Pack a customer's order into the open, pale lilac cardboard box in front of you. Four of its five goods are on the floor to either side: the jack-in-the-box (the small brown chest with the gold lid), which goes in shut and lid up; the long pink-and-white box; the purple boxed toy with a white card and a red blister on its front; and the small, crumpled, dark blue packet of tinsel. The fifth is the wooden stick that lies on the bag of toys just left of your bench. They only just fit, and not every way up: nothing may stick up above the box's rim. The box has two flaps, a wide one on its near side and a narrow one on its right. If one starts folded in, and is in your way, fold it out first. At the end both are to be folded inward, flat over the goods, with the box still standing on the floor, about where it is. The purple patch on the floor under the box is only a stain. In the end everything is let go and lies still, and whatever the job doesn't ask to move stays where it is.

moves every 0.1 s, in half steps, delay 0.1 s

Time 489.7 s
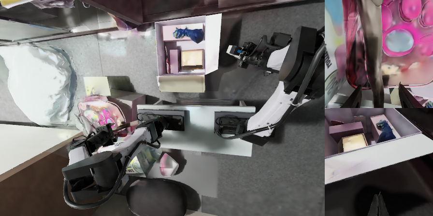C614 R511712253419554523528501596000 L383671156497600498465501593052

L528536504503498490500
L526532504503498490500
L526528504503498490500
L526526504503498490500
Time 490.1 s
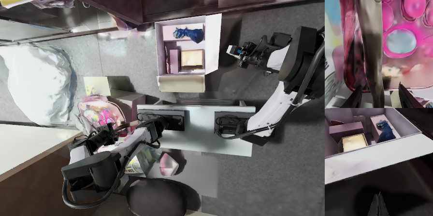C614 R511712253419554523528501596000 L383672156497600498465501593052

L526526504503498490500
L526526504503498490500
L520522501503498490500
L512512501
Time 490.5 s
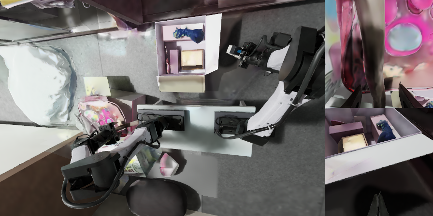C614 R511712253419554523528501596000 L385674156500600499464501593052

L504506500
hold
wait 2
L502500500500500500494
L500500500500500500494
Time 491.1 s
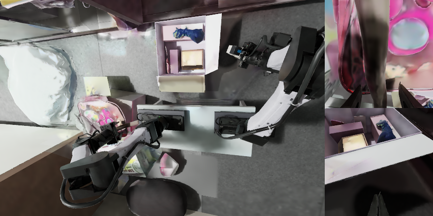C614 R511712253419554523528501596000 L386676156502600500464501593050

L500500500500500500488
L498500500500500502488
L498500498500500502488
L500498500500500500488
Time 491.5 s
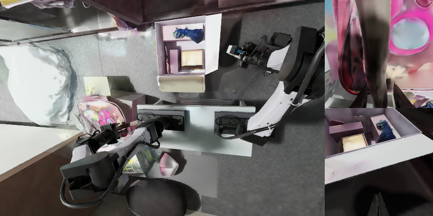C614 R511712253419554523528501596000 L386676156502600500464501593034

L500498500500500500488
L500498500500500500488
L500498500500500500488
L500498500500500500494
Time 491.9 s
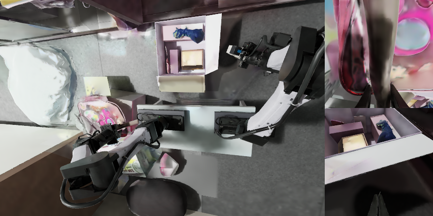C614 R511712253419554523528501596000 L386676156502600500464501593026

L500498500500500500494
L492490500500500500494
L486484497500500500504
L476470493
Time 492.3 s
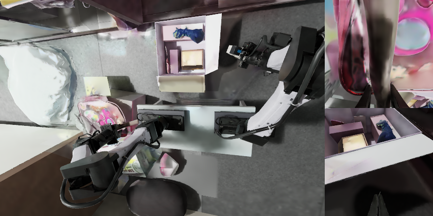C614 R511712253419554523528501596000 L386676156502600500464501593026

L467460490
L463448488498500506500
L467440488498500506500
L471420490498500508500
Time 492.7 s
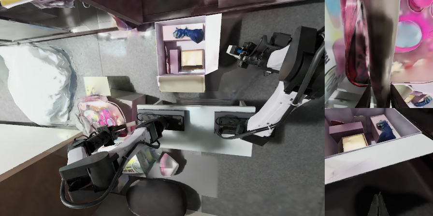C614 R511712253419554523528501596000 L385672156505600500464501593026

L471402490497500510500
L472380492495500514500
L472370496495500516500
L481386515495506516500
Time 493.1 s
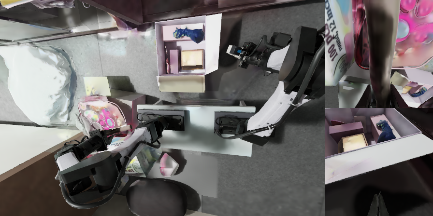C614 R511712253419554523528501596000 L385657156508600501464502593026

L488406533497510516500
L506436570497520512500
L514454597497526512500
L529470624499532510500
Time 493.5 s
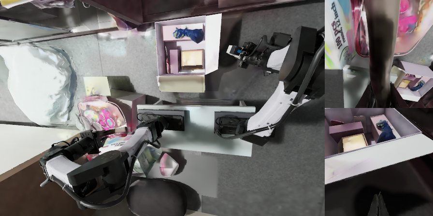C614 R511712253419554523528501596000 L385645163504600500471501596026

L548484635500532506500
L560494642500532502500
L562496642500530502500
L570496636500528502500
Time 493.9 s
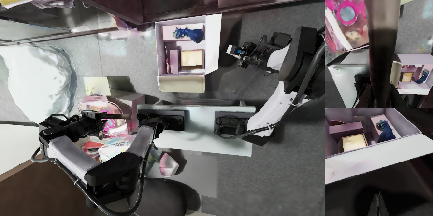C614 R511712253419554523528501596000 L392642186501600499496501600026

L578496633500526502500
L589494623500526502500
L595494618500524502500
L604494612502524500500
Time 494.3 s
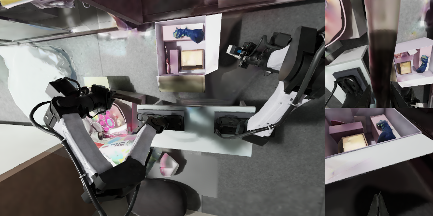C614 R511712253419554523528501596000 L406643210501600498521501598026

L606494610502524500500
L610492609502524502500
L614488607504524502500
L620486601506524502500
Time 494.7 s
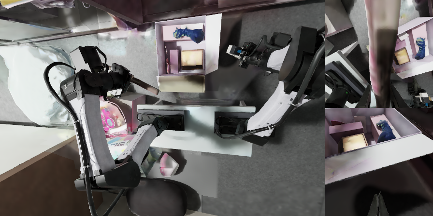C614 R511712253419554523528501596000 L423643225501600496539503592026

L622486599506524502500
L621488595506524502500
L615492593506524500500
L596506576506520500500
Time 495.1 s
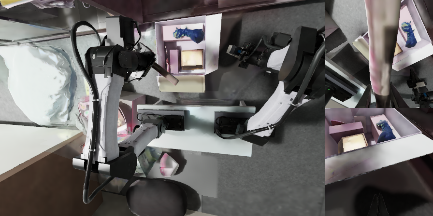C614 R511712253419554523528501596000 L446643242500600495558504581026

L578520565506518500500
L553548545506510500500
L538568534506504500500
L521606513
